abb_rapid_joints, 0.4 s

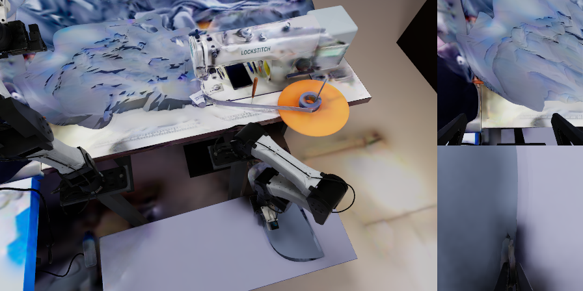R joints -148 177 33 65 8 31, -154 -306 40, -23 2 -97, 1 100 2, 9. L joints 14 76 98 -83 7 12, 277 286 643, 49 -1 -87, -1 -100 0, 95. Camera -378 -63 1145, 45 -12 -88, -25 -97 0
T_ROB_R: MoveAbsJ [-148.2,176.6,32.6,64.8,8.3,31.3], vmax, fine, tool0;
T_ROB_R: g_MoveTo 9.0;
T_ROB_L: MoveAbsJ [13.9,76.2,97.6,-82.7,7.0,12.2], vmax, fine, tool0;
T_ROB_L: g_MoveTo 94.6;

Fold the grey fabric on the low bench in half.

T_ROB_R: MoveAbsJ [-148.0,175.6,33.2,67.6,8.6,28.8], vmax, fine, tool0;
T_ROB_R: g_MoveTo 0.0;
